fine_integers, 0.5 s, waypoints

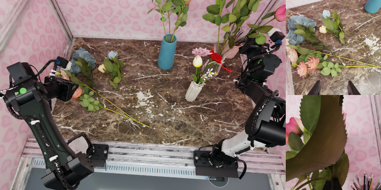R 474 -399 342, 96 5 28, 12 -96 -25, 2. L 208 333 281, 66 -24 -72, -34 -94 0, 40. Camera -122 28 871, 46 3 -89, 6 -100 0
47422,-39879,34167,-17322,1888,-23028,202,20820,33321,28127,27515,-4856,11200,3975

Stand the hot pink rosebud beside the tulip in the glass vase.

50051,-40847,33218,-18491,1869,-21254,0,20822,33273,28124,27439,-4820,11185,4038
